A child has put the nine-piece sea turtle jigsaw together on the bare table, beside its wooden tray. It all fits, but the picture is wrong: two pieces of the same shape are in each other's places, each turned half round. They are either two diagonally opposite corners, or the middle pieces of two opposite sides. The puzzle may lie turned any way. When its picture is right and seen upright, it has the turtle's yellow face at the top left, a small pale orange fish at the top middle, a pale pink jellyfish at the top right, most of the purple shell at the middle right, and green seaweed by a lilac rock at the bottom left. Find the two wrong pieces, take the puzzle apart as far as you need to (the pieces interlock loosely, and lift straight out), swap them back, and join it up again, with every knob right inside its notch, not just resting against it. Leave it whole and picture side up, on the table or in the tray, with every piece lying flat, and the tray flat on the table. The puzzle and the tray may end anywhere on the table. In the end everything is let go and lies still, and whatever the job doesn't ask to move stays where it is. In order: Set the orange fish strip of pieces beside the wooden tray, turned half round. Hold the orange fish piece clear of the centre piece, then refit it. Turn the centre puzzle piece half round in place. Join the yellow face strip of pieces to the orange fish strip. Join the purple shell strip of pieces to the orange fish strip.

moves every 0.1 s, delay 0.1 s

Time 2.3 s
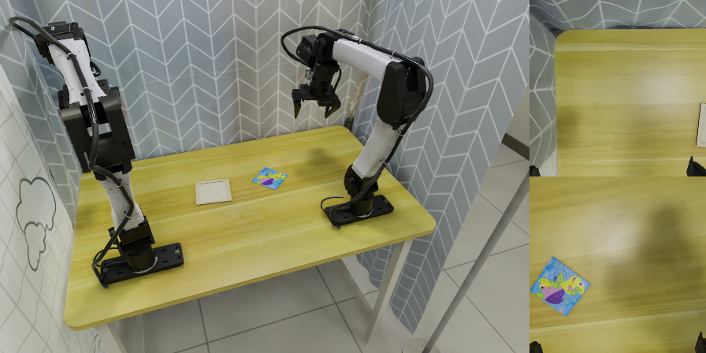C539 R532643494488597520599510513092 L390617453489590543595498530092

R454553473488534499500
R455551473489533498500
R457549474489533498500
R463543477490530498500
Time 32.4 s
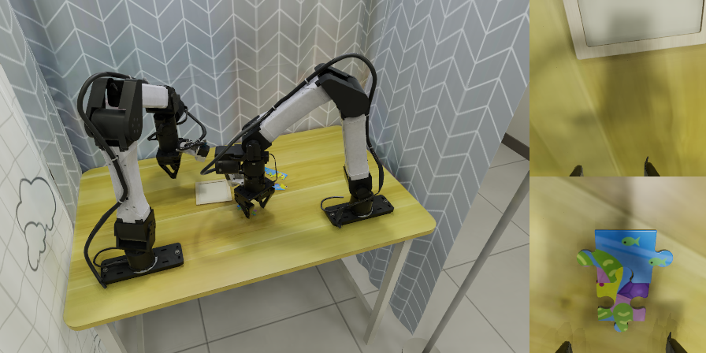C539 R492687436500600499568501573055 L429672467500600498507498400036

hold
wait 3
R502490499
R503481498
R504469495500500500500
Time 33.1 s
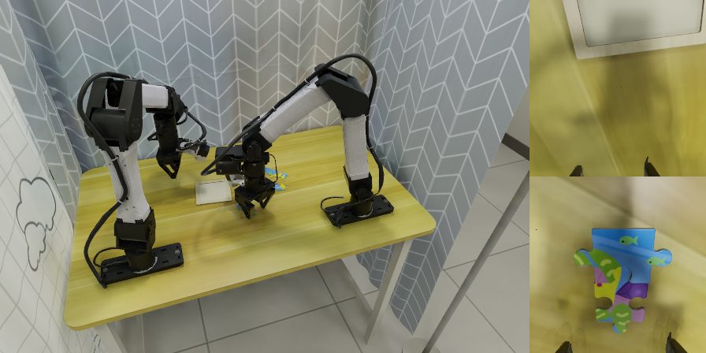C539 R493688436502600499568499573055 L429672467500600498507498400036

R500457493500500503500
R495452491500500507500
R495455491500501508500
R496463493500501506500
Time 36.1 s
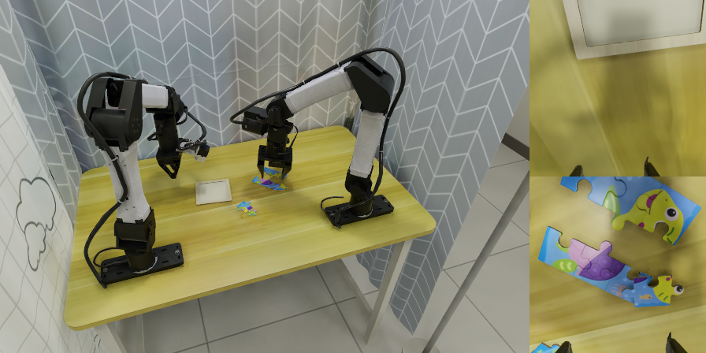C539 R505680467491600504600509496055 L429672467500600498507498400036

R514525502496503495500
R513522499496502495500
R511519499496501496500
R512518499496501496500
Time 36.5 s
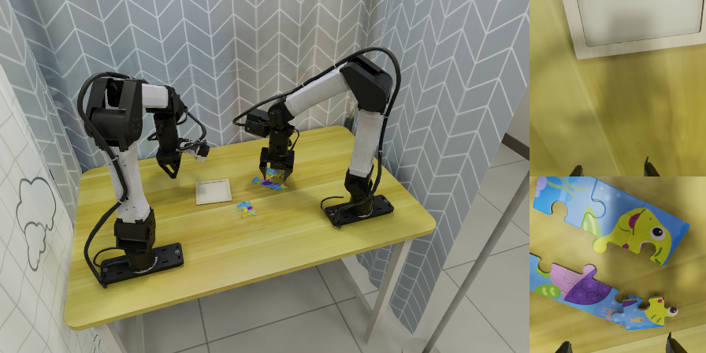C539 R507683469492600503599508493055 L429672467500600498507498400036

R511517498496501496500
R510515498496500497500
R510514498497500497500
R510514497497500497500
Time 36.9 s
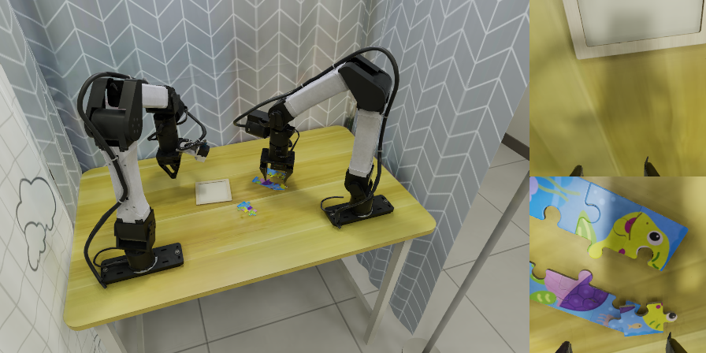C539 R507684469492600503599508492055 L429672467500600498507498400036

R510513497497500497500
R509512497497500497500
R508510498497500497500
R504506498
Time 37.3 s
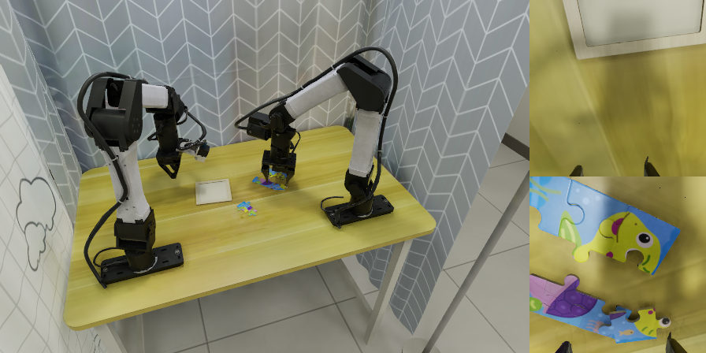C539 R509686469494600501599506491055 L429672467500600498507498400036

R502503499
hold
hold
hold
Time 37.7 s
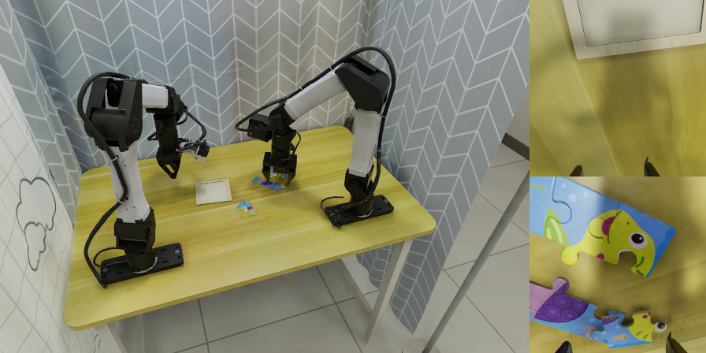C539 R509687468495600500599505491055 L429672467500600498507498400036

R501502500500496500500
R502503500500492500500
R503504500500489499500
R503503500501487499500
R502502500501490499500
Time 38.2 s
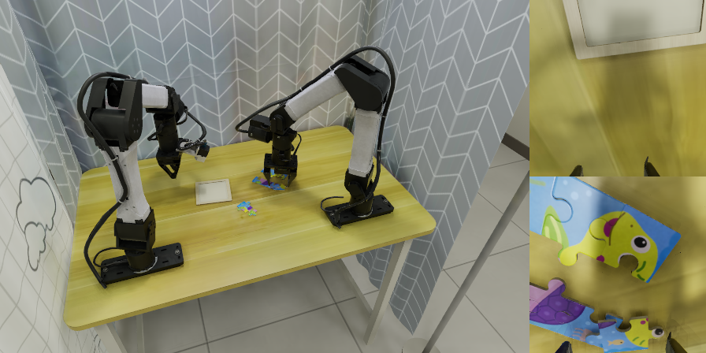C539 R510689468496600499600504498055 L429672467500600498507498400036

R501501500501494500500
R500500501501497500500
hold
hold
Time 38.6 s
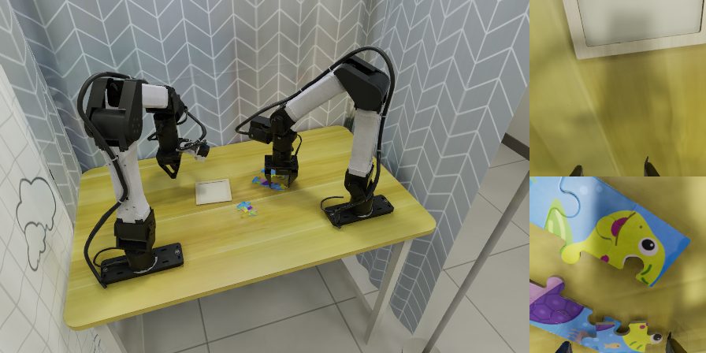C539 R510689468496600499600504505055 L429672467500600498507498400036

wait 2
R501499501
R502502501500500499500
R503505500499500498500
R503506500499500497500
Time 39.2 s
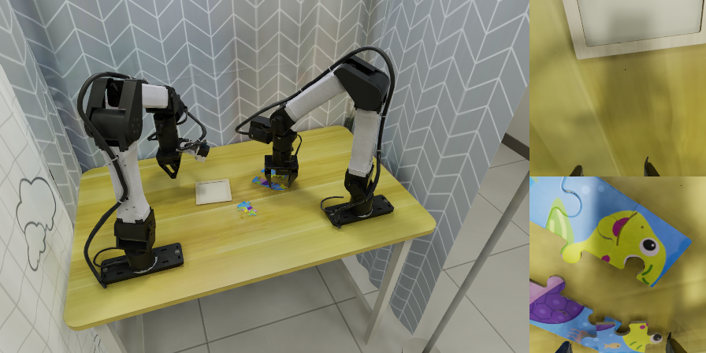C539 R510689468496600499600504505055 L429672467500600498507498400036

R502504499
R500501500
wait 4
R500501500500500501500
R501502499
R502501498500500501495
R503501498500500501495
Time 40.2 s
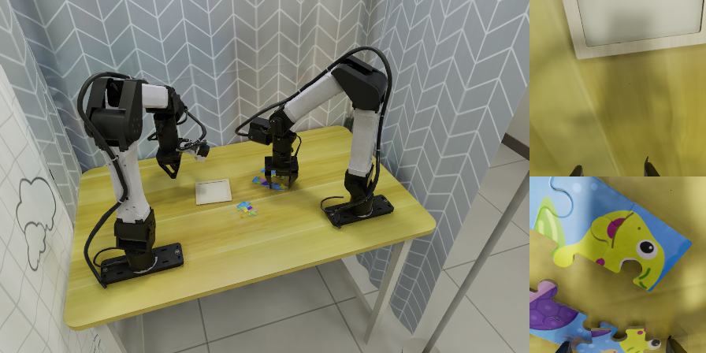C539 R511690468497600498600503505054 L429672467500600498507498400036

R504502498500500501495
R504502498499500501495
R504502498499500500495
R504502498499500500495
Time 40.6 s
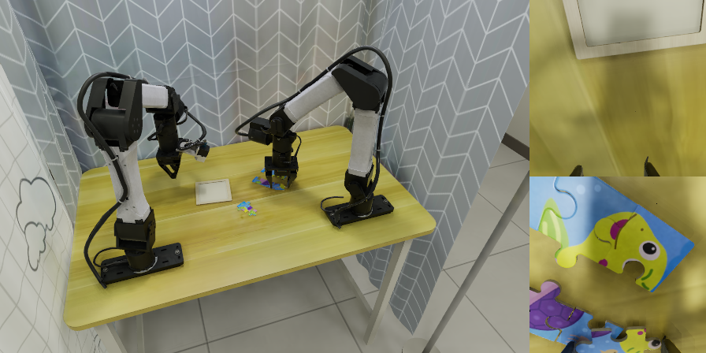C539 R511690468497600499600503506049 L429672467500600498507498400036

R504502498499500501495
R504502498499500501509
R503501498
R502500499500500500500
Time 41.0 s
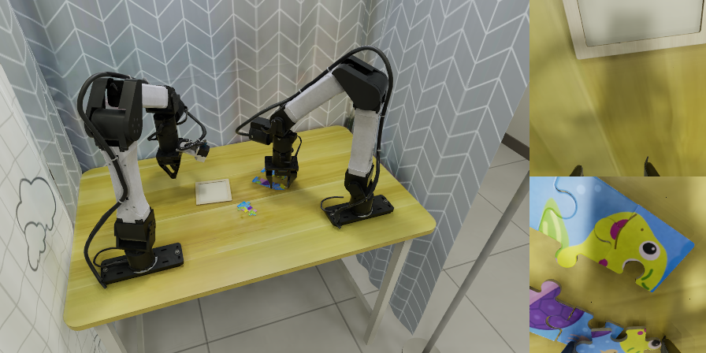C539 R511690468496600498600504506049 L429672467500600498507498400036

R502500499
R502500499
R502500499
R502500499
R502500499
R502500499
R502500499
R502500499
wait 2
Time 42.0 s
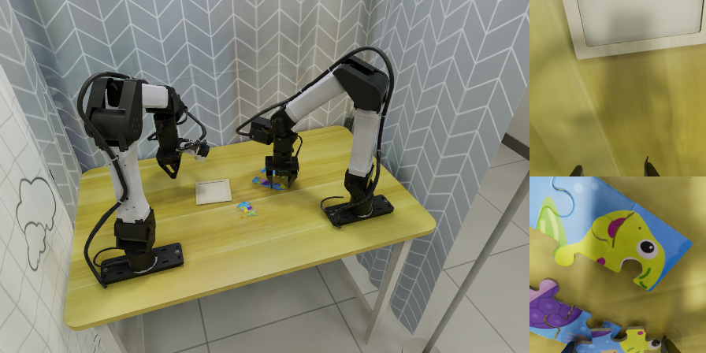C539 R511690468496600498600504506049 L429672467500600498507498400036

hold
R498496501501500501500
R495493502502500503500
R493490503502500504500 L510500497500504500500
R492486504503500505500 L521501493500509500500
R490483505503500506500 L538501487500516500500
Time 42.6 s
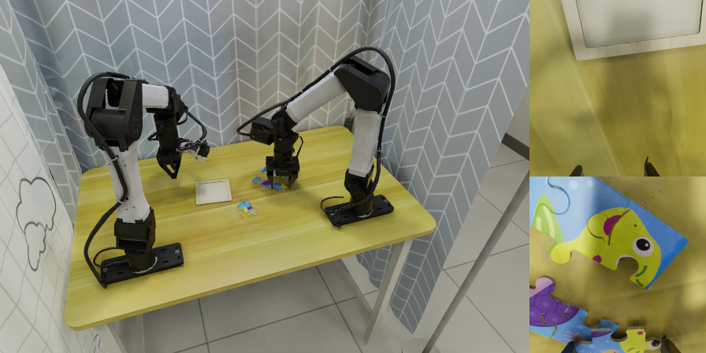C539 R511690468495600499600505506049 L431673466500600498505498400036

R488480506503500507500 L549501483500521500500
R490477512502500504500 L558501481500524499500
R493473518 L562501480501526499500
R492470533502500502500 L564502479501527499500
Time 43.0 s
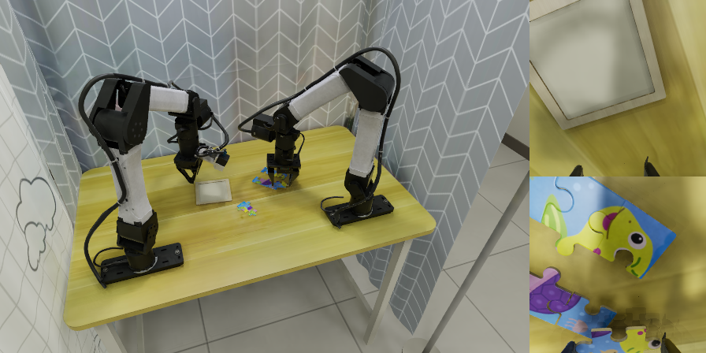C539 R512687468495600499600505505049 L448673461500600498481498402036

R492471543501499501500 L565502480500528499500
R493476546501498500500 L562502483500526499500
R496484543500497499500 L560503488500525499500
R497488537500496499500 L553503489500522499500
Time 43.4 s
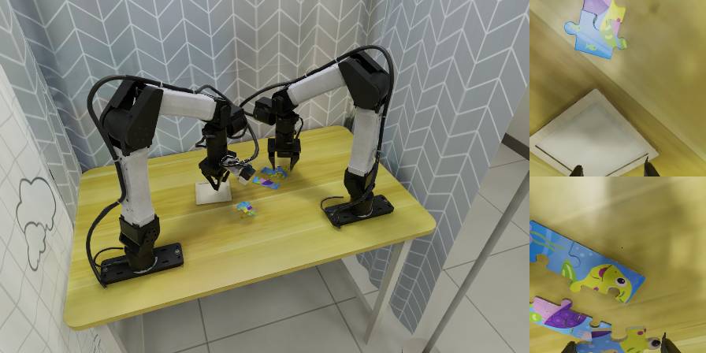C539 R513681478497600498600503501049 L467673453500600499455499411036

R496489534501496499500 L548503491500520499500
R494490524502497500500 L540502493499516500500
R493492516502497501500 L534503495499513500500
R492492511502498502500 L522503498499509500500
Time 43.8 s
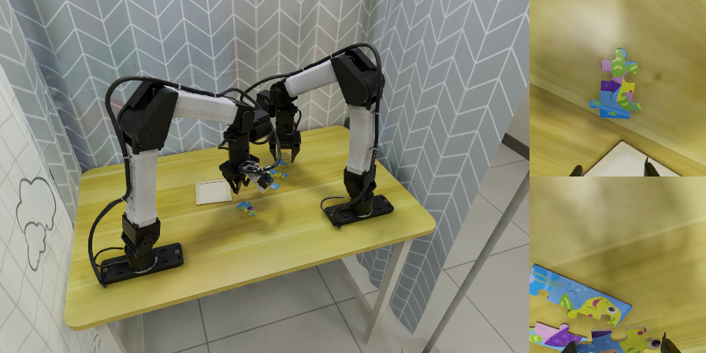C539 R515679487500600496600500503049 L484673449500600500435500424036

R492493510502499502500 L512503499499505500500
R492493510 L507502501
R492493509 L506502501
R494495507 L506502501
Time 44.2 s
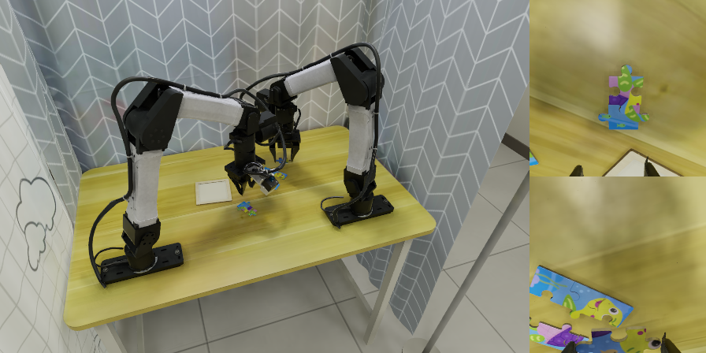C539 R514678488500600497600500504049 L487673448501600500432500427036

R497497504 L506502501
R499499502 L505502501
L503502500
L502501500
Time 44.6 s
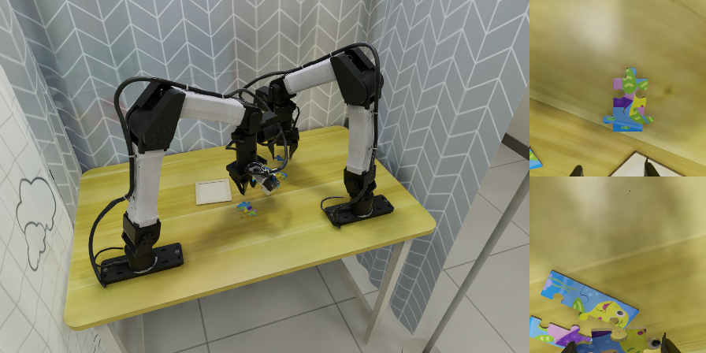C539 R513677489499600498600501504049 L488674449500600500431500428036

hold
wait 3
L501509498
L503517496
L502524491
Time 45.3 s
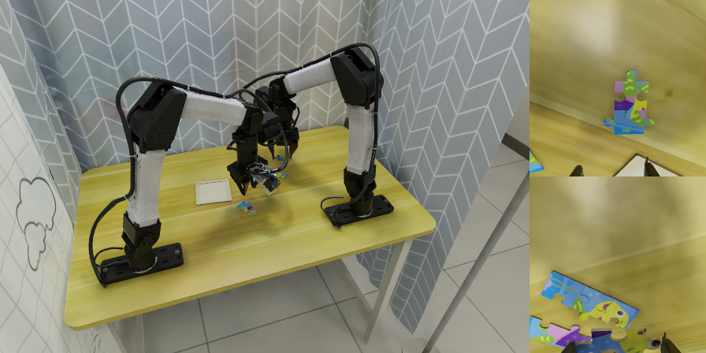C539 R513677490499600498600501504049 L489674449501600499430500429036

L499529487498500502500
L496526486498499503500
L496522487498498503500
L495516490498497502500
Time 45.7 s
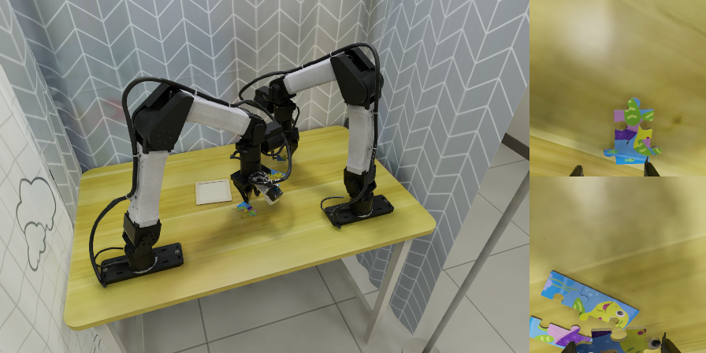C539 R513677490499600498600501504049 L491681446501600499428500431036

L495514493499497502500
L494512494499497502500
L495512494499497502500
L494511495499497502500
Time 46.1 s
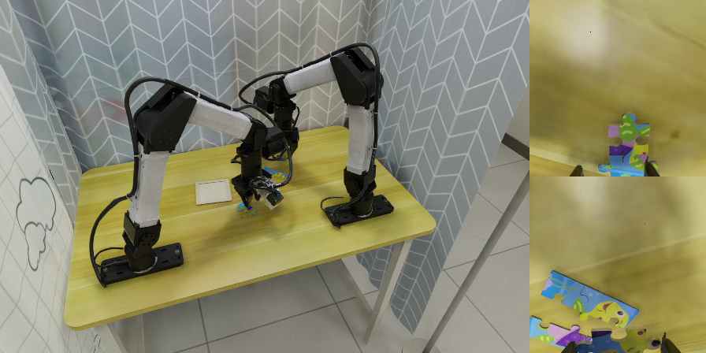C539 R513677490499600498600501504049 L491683444500600499428499431036

L494509496499497502500
L494508496499497502500
L494507497499497501500
L494507497
L494507497
